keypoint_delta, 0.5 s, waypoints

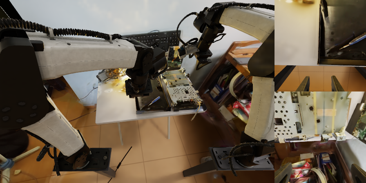R 310 364 526, -1 99 13, -11 -13 99, 93. L -2 399 320, -5 97 23, 99 2 13, 33. Camera 529, -1 76 65, 100 1 0

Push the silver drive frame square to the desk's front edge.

done
